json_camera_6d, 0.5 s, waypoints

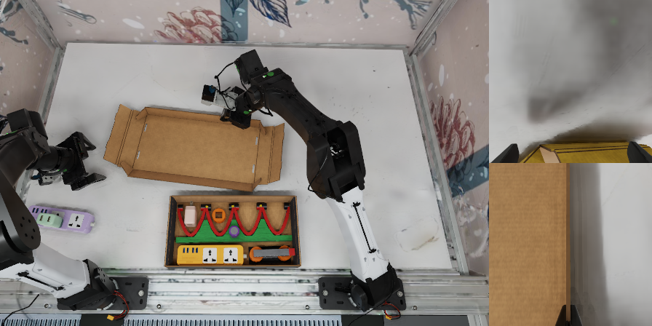R -58 -127 936, -59 24 77, 12 -92 38, 2. L -391 2 868, 31 9 95, -38 -90 21, 86. Camera 847, 2 -38 -92
{"right": {"position": [-0.058, -0.127, 0.936], "rotation": [-0.795, -0.318, -0.516, 0.120, -0.917, 0.380], "gripper": 0.002}, "left": {"position": [-0.391, 0.002, 0.868], "rotation": [-0.871, 0.426, 0.245, -0.382, -0.900, 0.208], "gripper": 0.086}}

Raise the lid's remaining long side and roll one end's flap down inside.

{"right": {"position": [-0.058, -0.127, 0.935], "rotation": [-0.795, -0.318, -0.516, 0.120, -0.917, 0.381], "gripper": 0.000}, "left": {"position": [-0.388, 0.005, 0.871], "rotation": [-0.853, 0.464, 0.239, -0.413, -0.880, 0.232], "gripper": 0.087}}
